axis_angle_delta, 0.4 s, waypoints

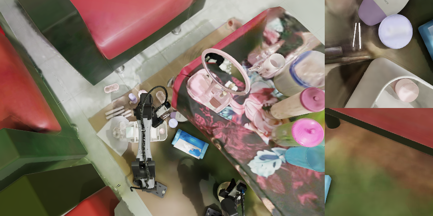R 229 -133 226, 85 1 -53, 1 -100 1, 0. L 367 346 169, 18 -29 -94, -49 -85 17, 60. Camera 214 249 1222, 20 9 -97, 42 -91 0

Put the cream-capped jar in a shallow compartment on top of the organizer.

right position: 0.0 0.0 0.0; gripper: 0.0
left position: 10.4 -4.2 -5.6; rotation: 0.00 0.23 0.97 34.1; gripper: 6.0
